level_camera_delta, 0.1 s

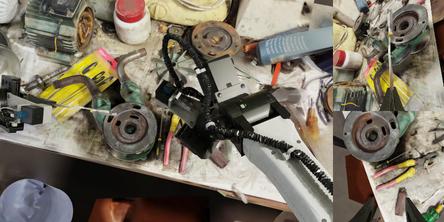R 44 676 228, -37 91 19, 56 6 83, 45. L -240 667 286, 74 62 26, -14 51 -85, 2. Camera 806, 0 93 38, 100 0 0

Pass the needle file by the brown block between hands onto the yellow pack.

R541518493500510494501 L475493493491486499498
